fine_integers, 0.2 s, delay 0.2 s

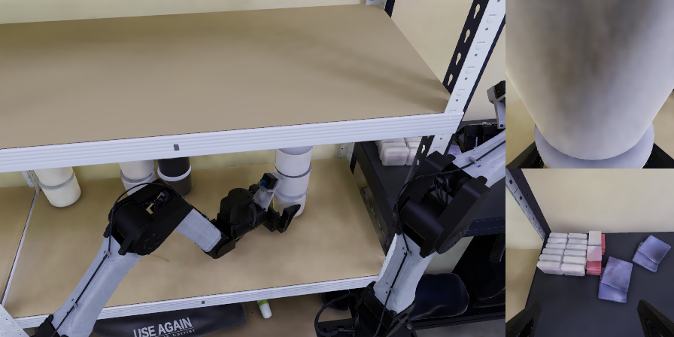R 276 -592 298, 84 0 -54, 0 -100 -1, 95. L 366 -195 48, 57 -81 -16, -82 -57 -1, 87. Camera -346 -19 880, 71 -9 -70, -13 -99 0
27576,-59230,29844,-27541,89,-15010,9460,36552,-19538,4758,17930,-9392,15303,8728

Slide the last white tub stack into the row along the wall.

27576,-59208,29867,-27530,88,-15016,9460,34414,-13202,4792,18841,-8978,16057,7650
